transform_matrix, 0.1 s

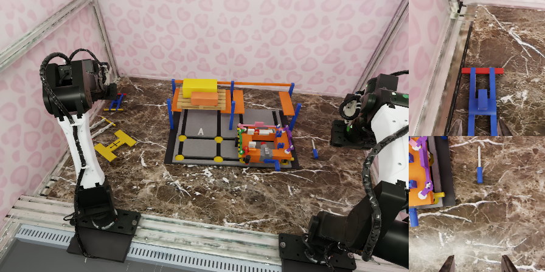R 239 -347 209, 42 -1 -91, -1 -100 1, 42. L 514 492 73, 71 10 -70, 13 -99 -1, 33. Camera -278 -32 746, 67 10 -74, 15 -99 0
right matrix: 0.910 -0.008 0.415 0.239 -0.004 -1.000 -0.011 -0.347 0.415 0.009 -0.910 0.209; gripper: 0.042
left matrix: 0.692 0.135 0.709 0.514 0.085 -0.991 0.105 0.492 0.716 -0.012 -0.697 0.073; gripper: 0.033

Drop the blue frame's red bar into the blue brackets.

right matrix: 0.910 -0.009 0.415 0.240 -0.005 -1.000 -0.012 -0.347 0.415 0.009 -0.910 0.209; gripper: 0.043
left matrix: 0.702 0.126 0.701 0.527 0.086 -0.992 0.091 0.489 0.707 -0.004 -0.707 0.057
